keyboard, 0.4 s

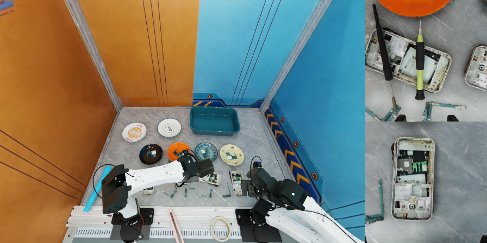R 335 746 233, 1 90 43, 100 0 -3, 92. L 18 750 287, -6 93 36, 100 3 9, 35. Camera 874, 0 76 65, 100 0 0

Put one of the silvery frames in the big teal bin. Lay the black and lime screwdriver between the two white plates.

R> a9 f31 w24 i3 e1 L> a6 f28 w16 x1
